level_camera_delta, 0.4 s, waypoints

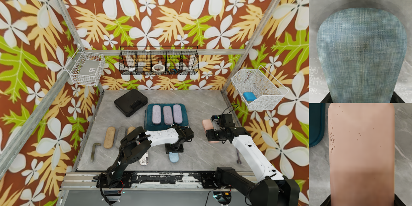R 360 758 353, -2 92 39, 100 0 6, 67. L 113 843 285, -1 100 -1, 100 1 9, 60. Camera 864, -1 77 64, 100 1 0

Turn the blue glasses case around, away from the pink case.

R500500500500500500484 L543456506500500499489
